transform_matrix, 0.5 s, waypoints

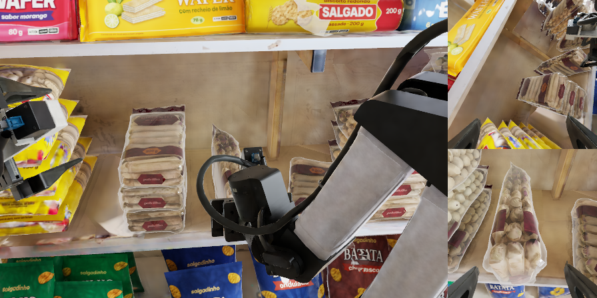R 303 -107 76, 92 5 -39, 6 -100 0, 91. L 217 153 290, 73 -66 -15, -47 -33 -82, 91. Camera -249 -23 534, 85 -7 -52, -8 -100 0
right matrix: 0.386 0.057 0.921 0.303 0.024 -0.998 0.052 -0.107 0.922 0.002 -0.387 0.076; gripper: 0.091
left matrix: -0.488 -0.473 0.734 0.217 -0.671 -0.334 -0.662 0.153 0.558 -0.815 -0.154 0.290; gripper: 0.091

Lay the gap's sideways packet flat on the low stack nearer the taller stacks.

right matrix: 0.381 0.092 0.920 0.335 0.043 -0.996 0.082 -0.098 0.924 0.008 -0.383 0.069; gripper: 0.075
left matrix: -0.488 -0.472 0.734 0.217 -0.671 -0.335 -0.661 0.153 0.558 -0.815 -0.154 0.290; gripper: 0.092
